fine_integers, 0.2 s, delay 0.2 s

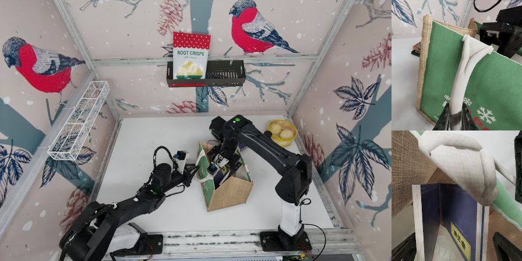R 254 -50 190, -19 19 -96, 65 76 2, 90. L 276 59 167, 59 -77 -25, -70 -64 30, 14. Camera -121 56 899, 64 0 -77, -2 -100 -2
25387,-5006,18976,-9959,-27095,-1611,9032,27617,5927,16718,19534,-5996,12896,1386

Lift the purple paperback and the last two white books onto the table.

25323,-5089,18079,-9893,-27111,-1439,9196,27459,5749,16734,19532,-6012,12847,1010
